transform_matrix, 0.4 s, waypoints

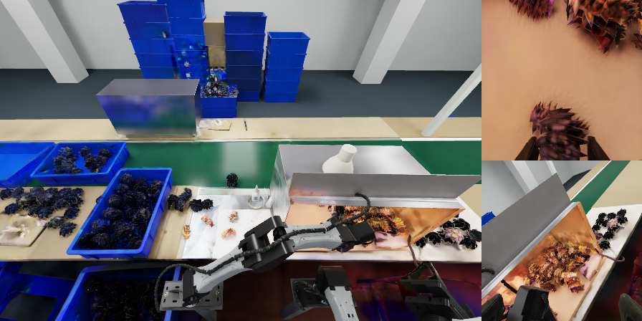R -55 -340 369, 71 -68 -17, -67 -59 -45, 93. L 194 -297 63, 53 -23 -82, -41 -91 -1, 42. Camera -129 73 805, 71 -2 -71, -2 -100 1
right matrix: -0.201 -0.674 0.710 -0.055 -0.434 -0.589 -0.682 -0.340 0.878 -0.446 -0.174 0.369; gripper: 0.093
left matrix: 0.743 -0.409 0.530 0.194 -0.338 -0.913 -0.230 -0.297 0.578 -0.009 -0.816 0.063; gripper: 0.042

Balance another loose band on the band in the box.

right matrix: -0.200 -0.676 0.710 -0.055 -0.434 -0.588 -0.682 -0.340 0.878 -0.444 -0.176 0.369
left matrix: 0.719 -0.372 0.588 0.207 -0.298 -0.928 -0.223 -0.299 0.628 -0.015 -0.778 0.073; gripper: 0.015
